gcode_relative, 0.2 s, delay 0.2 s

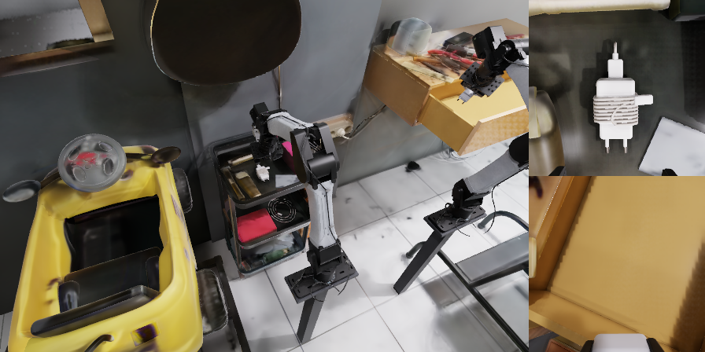R 241 -395 349, 39 -49 -78, -91 -35 -23, 31. L 440 266 108, 29 -3 -96, -9 -100 0, 53. Camera -314 601 912, 62 -28 -73, -41 -91 0

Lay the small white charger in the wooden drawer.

T1 G91 G1 X-0.4 Y-10.4 Z-0.1 A-3.4 B1.2 C-2.9 S0.0
T2 G91 G1 X0.8 Y0.3 Z-2.9 A-0.2 B0.1 C-0.1 S53.6
